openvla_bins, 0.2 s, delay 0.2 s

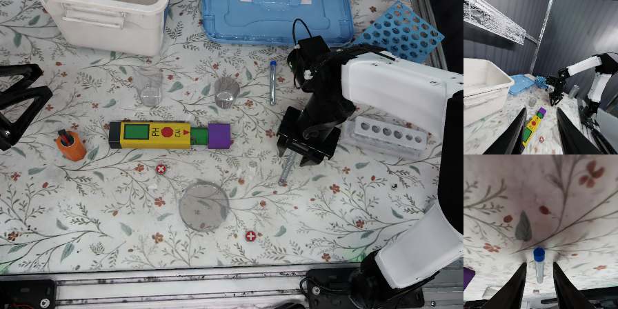R 116 3 741, -20 50 84, 90 43 -4, 39. L -238 -86 471, 85 -49 19, 51 68 -53, 43. Camera 694, 11 -34 -93

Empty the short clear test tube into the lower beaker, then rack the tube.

128 127 128 128 128 129 90 128 128 128 128 128 128 119
